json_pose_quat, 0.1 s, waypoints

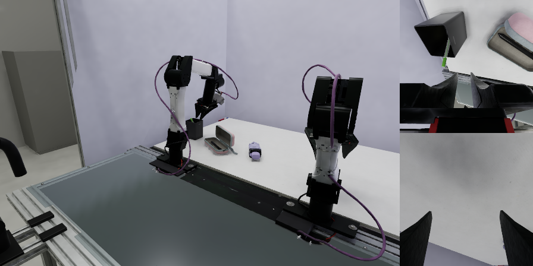R 214 -263 134, 40 21 -89, -66 74 -13, 93. L 267 392 147, 8 28 -96, -7 -96 -28, 26. Camera -708 -440 511, 72 61 -34, 65 -76 0
{"right": {"position": [0.214, -0.263, 0.134], "rotation": [0.232, -0.359, 0.904, 0.022], "gripper": 0.093}, "left": {"position": [0.267, 0.392, 0.147], "rotation": [0.143, -0.988, 0.042, -0.035], "gripper": 0.026}}

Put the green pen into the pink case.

{"left": {"position": [0.266, 0.410, 0.158], "rotation": [0.194, -0.964, 0.181, 0.022], "gripper": 0.025}}
